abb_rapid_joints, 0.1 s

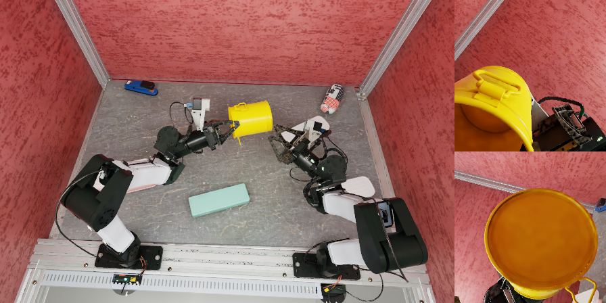R joints 13 80 20 75 -36 87, 320 -126 244, 62 76 19, 28 2 -96, 95. L joints -30 94 41 71 37 -53, 325 -7 280, 35 -91 23, -74 -11 66, 4. Camera -139 2 916, 51 1 -86, 4 -100 1
T_ROB_R: MoveAbsJ [12.6,79.9,20.0,75.0,-36.2,87.3], vmax, fine, tool0;
T_ROB_R: g_MoveTo 94.6;
T_ROB_L: MoveAbsJ [-30.1,94.4,40.8,71.5,37.3,-52.7], vmax, fine, tool0;
T_ROB_L: g_MoveTo 3.8;

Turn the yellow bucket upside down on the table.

T_ROB_R: MoveAbsJ [16.5,84.8,26.1,72.0,-30.2,84.9], vmax, fine, tool0;
T_ROB_L: MoveAbsJ [-30.1,94.4,40.8,71.4,37.3,-52.6], vmax, fine, tool0;
T_ROB_L: g_MoveTo 0.0;
